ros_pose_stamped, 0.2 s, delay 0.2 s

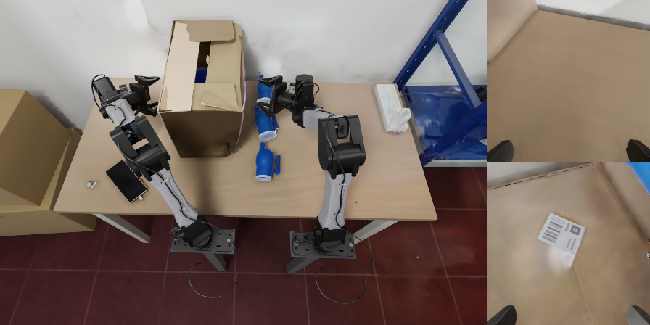R 519 16 156, 54 80 -24, -38 -2 -92, 92. L 494 395 179, 77 -54 -33, 37 -4 93, 92. Camera -178 43 922, 46 3 -89, 4 -100 -1
right_pose: {position: {x: 0.5189, y: 0.0156, z: 0.1563}, orientation: {x: -0.709, y: 0.344, z: -0.086, w: 0.609}}
right_gripper: {position: 0.0920}
left_pose: {position: {x: 0.4935, y: 0.3949, z: 0.1794}, orientation: {x: 0.687, y: 0.441, z: 0.217, w: 0.535}}
left_gripper: {position: 0.0920}

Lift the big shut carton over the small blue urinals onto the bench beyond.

right_pose: {position: {x: 0.5294, y: 0.0325, z: 0.1775}, orientation: {x: -0.660, y: 0.328, z: -0.076, w: 0.671}}
left_pose: {position: {x: 0.5112, y: 0.3891, z: 0.1793}, orientation: {x: 0.663, y: 0.432, z: 0.210, w: 0.575}}
